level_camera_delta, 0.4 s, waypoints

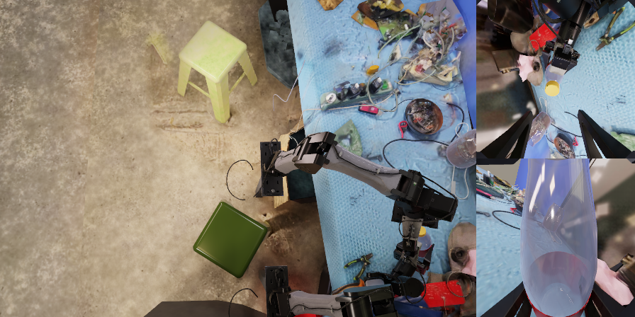R 620 1198 -17, 64 7 77, 68 -52 -52, 60. L 534 1047 46, 46 83 -31, -82 53 20, 70. Camera 1290, 0 97 22, 100 0 0

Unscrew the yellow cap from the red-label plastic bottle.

R497500502497494496493 L500500500500500500501
